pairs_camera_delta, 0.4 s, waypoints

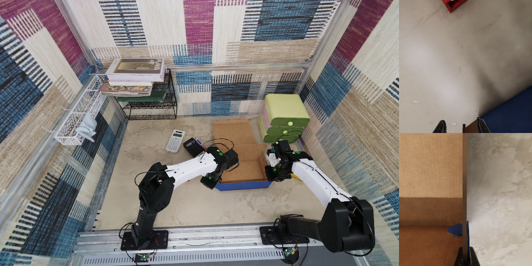R 352 217 832, 1 50 87, 100 -6 2, 5. L 46 238 822, -12 57 82, 54 -65 53, 28. Camera 883, -3 -63 -78

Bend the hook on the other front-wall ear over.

R: position x=+0 y=+0 z=+0 rotation rx=+0.1 ry=+0.0 rz=+0.0 grip=-5 | L: position x=+0 y=+2 z=+3 rotation rx=-0.2 ry=-0.2 rz=+0.2 grip=-4
